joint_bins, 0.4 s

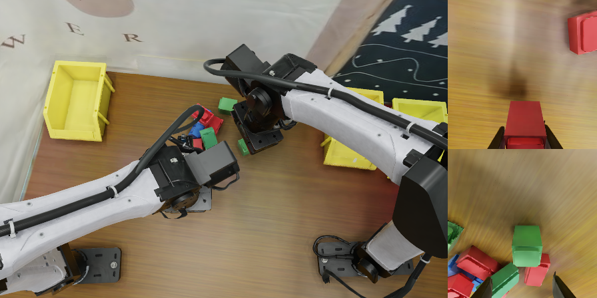R joints 39 107 78 -59 -7 107, 259 -67 75, -4 14 -99, -92 -40 -2, 53. L joints -62 95 61 -56 1 -62, 129 63 60, -1 -1 -100, 1 -100 1, 32. Camera 49 -2 728, 27 -2 -96, -2 -100 1

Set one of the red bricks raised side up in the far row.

128 129 127 130 128 128 148 128 129 127 130 128 128 0
